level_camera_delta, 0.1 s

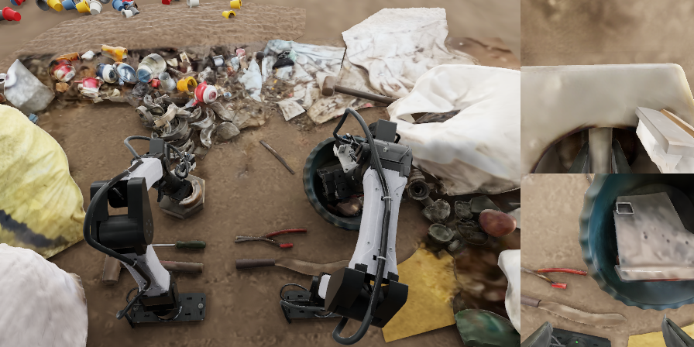R 227 656 390, -9 94 32, 97 1 24, 91. L -241 865 484, 18 96 20, 90 -8 -42, 17. Camera 901, 2 83 55, 100 -2 0

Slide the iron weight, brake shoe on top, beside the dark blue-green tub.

R500500500500500500501 L534478510504507494483
